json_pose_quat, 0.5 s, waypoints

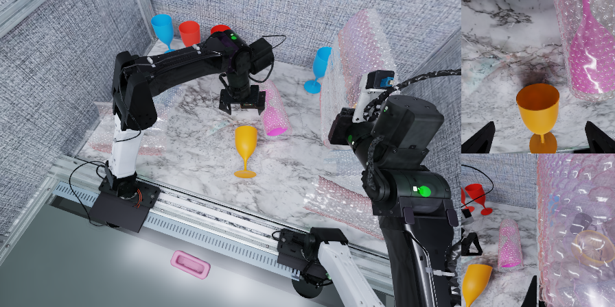R 274 -239 309, 87 19 -45, 22 -98 1, 2. L 334 8 136, 6 -16 -99, 17 -97 17, 92. Camera -91 -80 710, 41 13 -90, 30 -95 0
{"right": {"position": [0.274, -0.239, 0.309], "rotation": [0.053, -0.847, -0.097, -0.520], "gripper": 0.002}, "left": {"position": [0.334, 0.008, 0.136], "rotation": [0.083, 0.992, 0.087, 0.023], "gripper": 0.092}}

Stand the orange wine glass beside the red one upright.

{"right": {"position": [0.279, -0.230, 0.307], "rotation": [0.068, -0.842, -0.113, -0.524], "gripper": 0.000}, "left": {"position": [0.304, -0.002, 0.123], "rotation": [0.054, 0.991, 0.114, -0.052]}}
